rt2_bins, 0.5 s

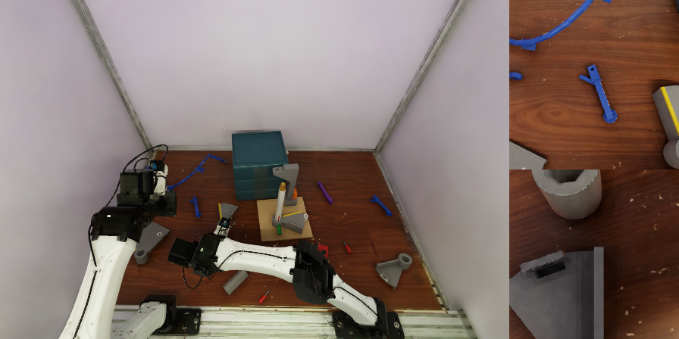R 196 169 82, 52 3 -85, -28 -94 -20, 33. L 280 304 270, 70 0 -71, 1 -100 0, 30. Camera -110 35 874, 64 1 -77, 2 -100 0

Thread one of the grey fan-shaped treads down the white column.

0 141 124 108 126 128 126 172 128 128 128 128 128 128 176
